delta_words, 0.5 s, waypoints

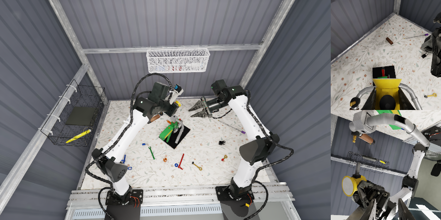R 129 557 437, -91 39 -14, 25 24 -94, 32. L 47 553 483, 55 63 54, 69 1 -72, 28. Camera 898, -1 77 64, 100 1 0

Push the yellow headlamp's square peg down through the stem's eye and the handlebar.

R up 1 tipaway 0 open 1 L left 2 down 36 away 9 tipnear 4 ccw 7 tipleft 3 close 28
